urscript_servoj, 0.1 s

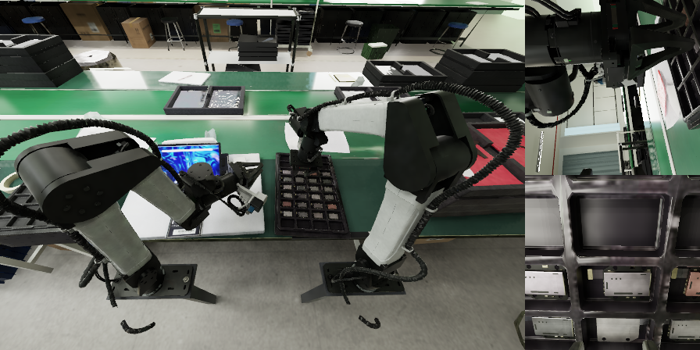R joints 21 108 76 -55 0 25, 329 -153 47, 4 2 -100, -7 -100 -3, 33. L joints -37 101 18 82 18 96, 281 -2 133, 56 -83 -2, 7 8 -99, 22. Camera -77 -1 558, 62 -2 -79, -2 -100 1
servoj([0.3642, 1.8808, 1.3238, -0.9648, -0.0025, 0.4377]) # right
rq_move(165) # right
servoj([-0.6533, 1.7713, 0.3189, 1.4301, 0.3181, 1.6785]) # left
rq_move(194) # left

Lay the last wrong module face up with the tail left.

servoj([0.3602, 1.9042, 1.3146, -0.9647, -0.0030, 0.4336]) # right
rq_move(168) # right
rq_move(193) # left
